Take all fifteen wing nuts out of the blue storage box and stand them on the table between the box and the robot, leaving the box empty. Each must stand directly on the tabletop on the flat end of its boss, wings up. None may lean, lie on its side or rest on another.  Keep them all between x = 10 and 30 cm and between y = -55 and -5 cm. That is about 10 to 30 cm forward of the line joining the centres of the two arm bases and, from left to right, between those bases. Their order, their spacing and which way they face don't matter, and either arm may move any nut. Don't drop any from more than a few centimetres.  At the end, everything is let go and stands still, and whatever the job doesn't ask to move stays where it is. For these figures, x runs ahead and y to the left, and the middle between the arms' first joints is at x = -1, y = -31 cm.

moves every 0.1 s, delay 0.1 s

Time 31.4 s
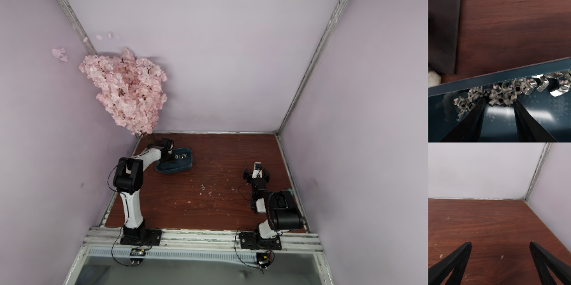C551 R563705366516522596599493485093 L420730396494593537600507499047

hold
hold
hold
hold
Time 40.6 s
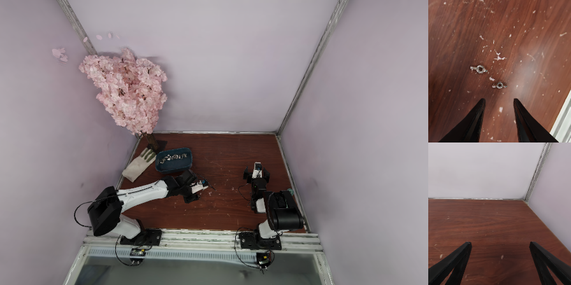C551 R563705366516522596599493485093 L473715330536592515539500408047

L485468536501476497500
L485470536502475497500
L485471537502475497500
L485474537502474497500
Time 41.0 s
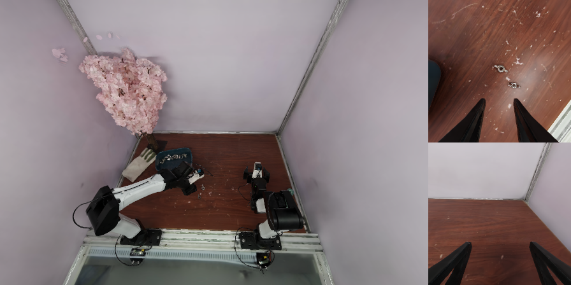C551 R563705366516522596599493485093 L469709340534591522559498419047

L484476538501474497500
L483478538501473497500
L483478538502473497500
L482479539503473496500
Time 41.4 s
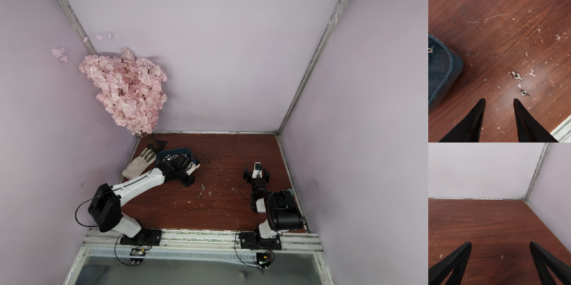C551 R563705366516522596599493485093 L465705350529591529576497436047

L482479539503473496500
L481481540503472496500
L481481541504472496500
L481483541504472496500
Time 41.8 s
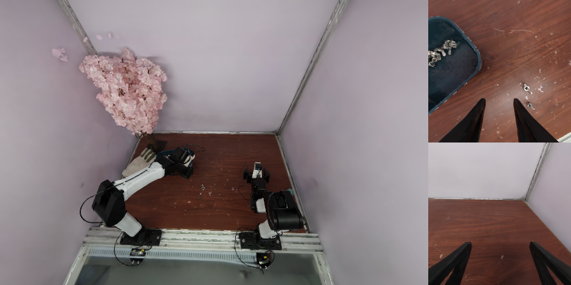C551 R563705366516522596599493485093 L460702361523591536590495456047

L480484541505471495500
L480485542505471495500
L480486542506471495500
L480486543507471495500
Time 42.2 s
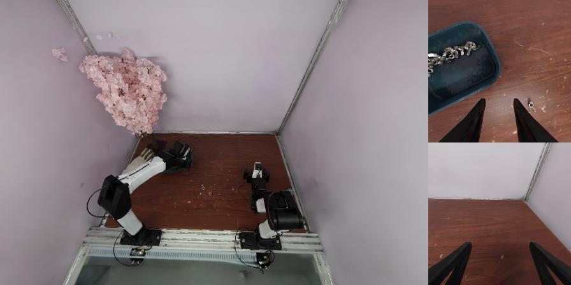C551 R563705366516522596599493485093 L455702372515590541598492480047

L480487543507471495500
L479488544508471494500
L479488545509471494500
L479489545510471494500
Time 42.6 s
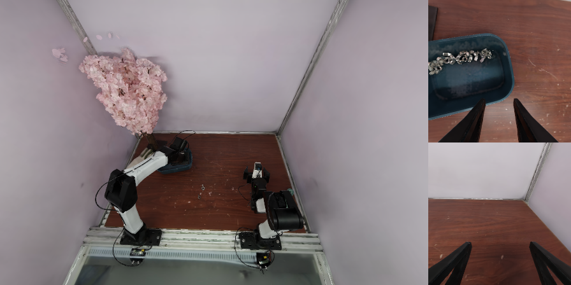C551 R563705366516522596599493485093 L450704382507589545599489505047

L480489546510471494500
L480490546511471494500
L479491545511471495500
L479497541511474495500
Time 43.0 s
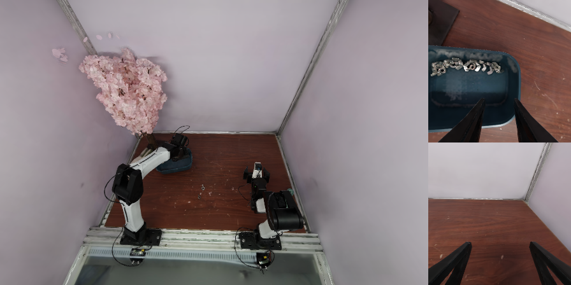C551 R563705366516522596599493485093 L446706393499587549594485529047

L481502537510477496500
L485499527509484497500
L489500522509489498500
L492498518509492499500
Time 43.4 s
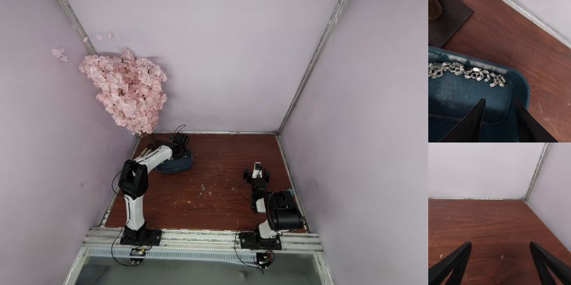C551 R563705366516522596599493485093 L443712399494586550588481543047

L492501516508494499500
L491507512505494500500
L490508511504495501500
L491505510504495501500
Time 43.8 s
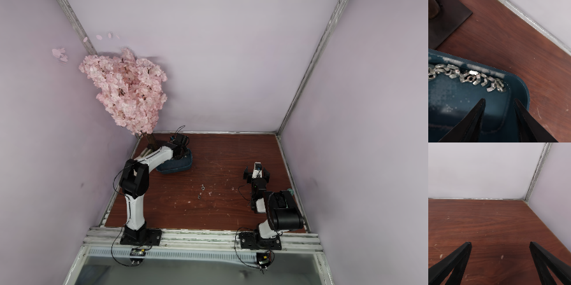C551 R563705366516522596599493485093 L443715401494585553587479544047

L491502510505496501500
L491501510505496501500
L490502510504496501500
L490501509504496501500
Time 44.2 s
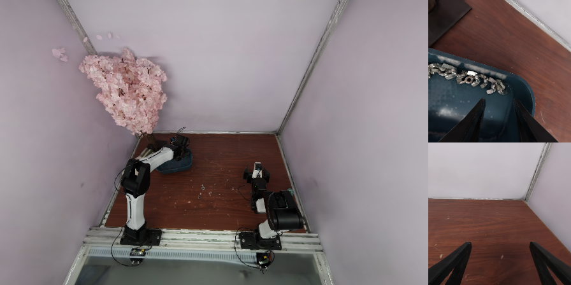C551 R563705366516522596599493485093 L443717401494584553587479544047

L490499508504496501500
L491497507504496501500
L492495508504497501500
L492494508504497501500
